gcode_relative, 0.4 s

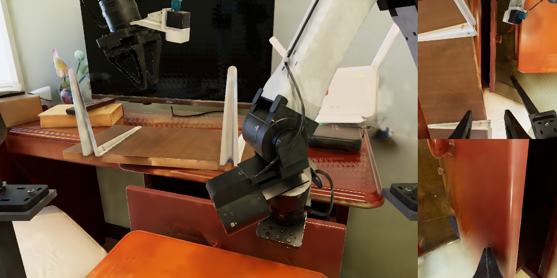R 12 -117 149, 57 -13 -81, 75 -32 58, 0. L 105 124 402, 4 -28 -96, -94 33 -13, 39. Camera -436 -8 464, 95 4 -31, 3 -100 -2

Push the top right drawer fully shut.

T1 G91 G1 X32.8 Y-12.6 Z-7.5 A-1.7 B-4.1 C-0.1 S0.0
T2 G91 G1 X0.3 Y-0.5 Z-0.5 A0.0 B0.0 C0.0 S40.3
